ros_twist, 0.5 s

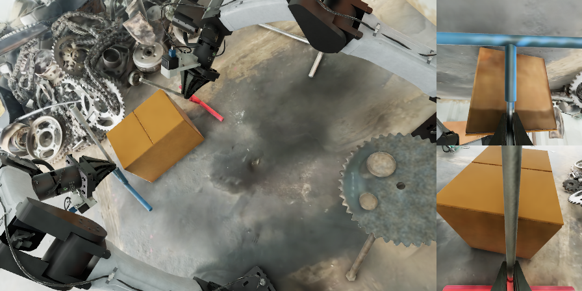R 461 83 89, -11 88 -47, 99 15 4, 8. L 424 348 116, 15 -63 -76, 97 23 0, 8. Camera -83 84 703, 51 3 -86, -55 -75 -35

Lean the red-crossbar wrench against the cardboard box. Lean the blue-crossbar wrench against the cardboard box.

right_twist: {linear: {x: 0.000, y: 0.000, z: 0.000}, angular: {x: 0.00, y: 0.00, z: 0.00}}
right_gripper: {position: 0.000}
left_twist: {linear: {x: 0.001, y: -0.001, z: -0.002}, angular: {x: 0.00, y: 0.00, z: 0.00}}
left_gripper: {position: 0.000}
